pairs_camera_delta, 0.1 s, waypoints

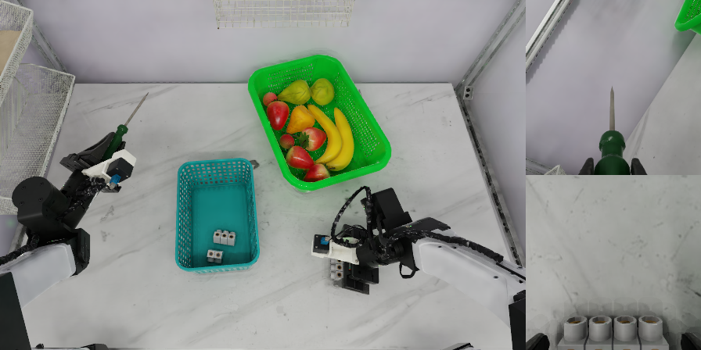R 168 195 782, -43 40 81, 13 -86 49, 88. L -292 -66 703, 35 -81 47, 53 58 61, 22. Camera 799, 1 -48 -88

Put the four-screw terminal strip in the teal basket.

R: position x=+1 y=+1 z=+2 rotation rx=+0.2 ry=+0.6 rz=-0.3 grip=+1 | L: position x=+1 y=+0 z=-1 rotation rx=+0.2 ry=+0.0 rz=-0.1 grip=-22
